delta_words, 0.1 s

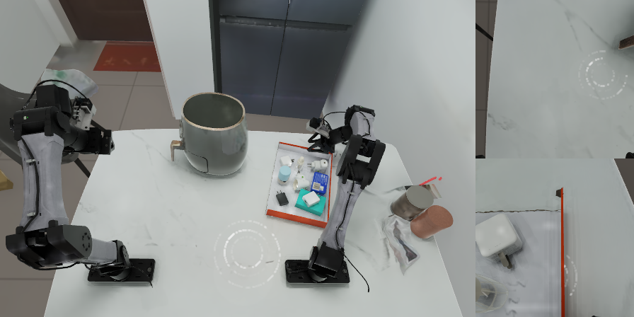R 311 881 666, -69 70 15, 24 3 97, 42. L -398 645 473, -1 90 43, 100 -1 2, 92. Camera 954, 2 83 56, 100 -2 0

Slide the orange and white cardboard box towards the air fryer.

R right 3 down 16 away 4 tipaway 1 tipright 1 close 1
